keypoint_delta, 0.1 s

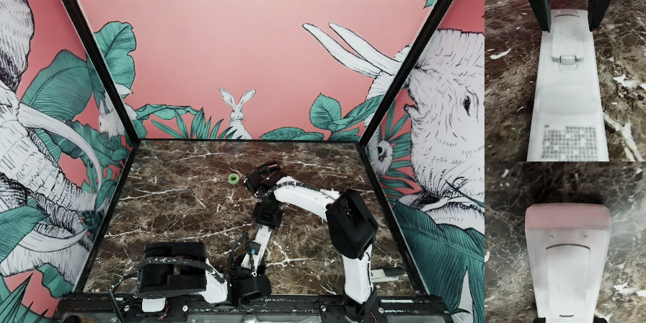R 94 833 382, -3 99 -11, 92 -2 -38, 26. L 56 874 289, 34 50 80, 92 -2 -39, 48. Camera 889, 1 77 64, 100 -1 0

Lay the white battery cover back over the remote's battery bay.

R502480497504499500488501507 L500500500486500506514500495
